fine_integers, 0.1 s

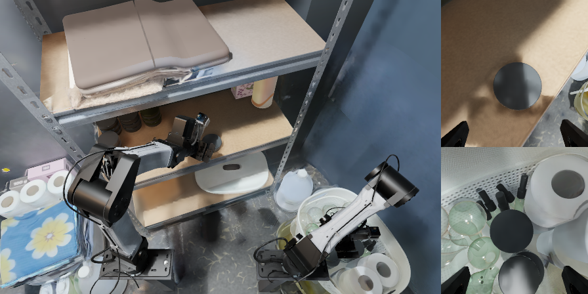R 104 -495 207, -4 -60 -80, -100 5 2, 94. L 392 52 424, 60 -34 -72, -49 -87 0, 95. Camera -139 -16 1195, 56 0 -83, 0 -100 0
10413,-49515,20722,18034,-18800,5771,9365,39244,5194,42409,26600,-7027,10730,9460

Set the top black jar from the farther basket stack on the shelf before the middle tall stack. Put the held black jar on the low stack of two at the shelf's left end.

10532,-49968,20328,17365,-17969,6766,9460,39271,5185,42437,26599,-7027,10732,9460
